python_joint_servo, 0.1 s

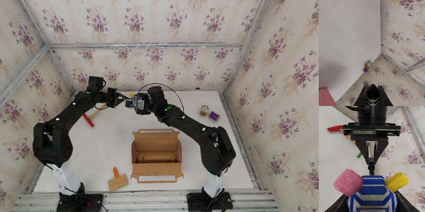R joints 36 103 83 -2 -12 -59, 420 52 262, 60 70 -38, 64 -14 75, 60. L joints -9 107 91 -28 33 -89, 482 132 220, 50 -64 -58, 67 -13 73, 16. Camera -141 -57 885, 65 -1 -76, -1 -100 1
right.servo_j([0.632, 1.799, 1.441, -0.039, -0.212, -1.029])
right.gripper.move(0.060)
left.servo_j([-0.163, 1.873, 1.591, -0.488, 0.583, -1.548])
left.gripper.move(0.016)

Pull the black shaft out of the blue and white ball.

right.servo_j([0.622, 1.697, 1.397, -0.048, -0.239, -1.031])
right.gripper.move(0.019)
left.servo_j([-0.132, 1.913, 1.640, -0.495, 0.584, -1.510])
left.gripper.move(0.000)
